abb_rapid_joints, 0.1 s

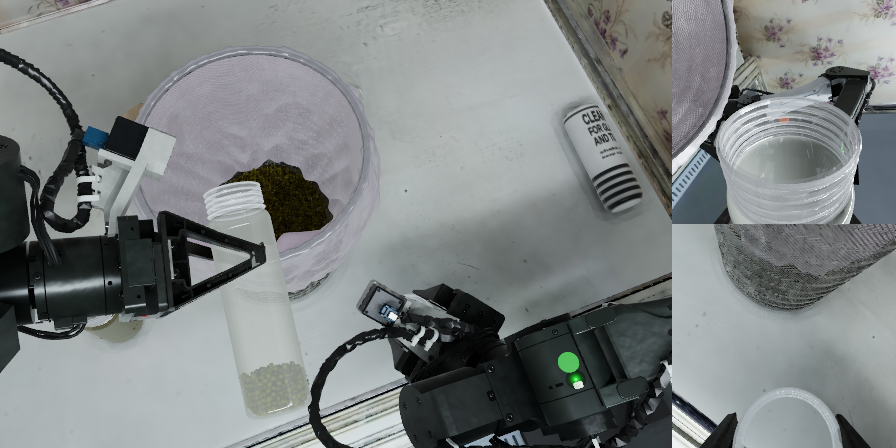R joints 87 57 42 -57 36 37, 108 -116 147, 61 22 -76, 60 -76 26, 50. L joints -30 71 77 -48 62 -42, 166 30 361, -15 -94 -32, -23 -28 93, 49. Camera 13 9 835, 31 -12 -94, -35 -94 0
T_ROB_R: MoveAbsJ [86.5,56.7,41.9,-56.6,36.5,37.5], vmax, fine, tool0;
T_ROB_R: g_MoveTo 50.1;
T_ROB_L: MoveAbsJ [-30.5,70.7,76.7,-47.7,62.2,-41.8], vmax, fine, tool0;
T_ROB_L: g_MoveTo 48.8;

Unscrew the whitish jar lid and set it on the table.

T_ROB_R: MoveAbsJ [87.4,61.4,28.6,-40.2,54.7,68.9], vmax, fine, tool0;
T_ROB_R: g_MoveTo 9.0;
T_ROB_L: MoveAbsJ [-30.7,81.7,89.7,-59.1,61.9,-65.9], vmax, fine, tool0;
T_ROB_L: g_MoveTo 7.2;
